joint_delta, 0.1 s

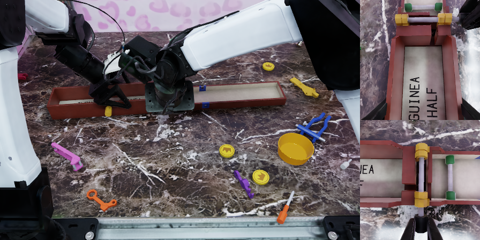R joints 59 125 92 -36 25 51, 308 79 43, 52 4 -85, 7 -100 -1, 14. L joints -2 114 71 -42 39 83, 361 191 37, 5 -63 -78, -100 -7 0, 72. Camera -219 45 540, 70 1 -72, 0 -100 -2

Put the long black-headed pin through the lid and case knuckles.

R496505505500498498496 L500500500500500500493
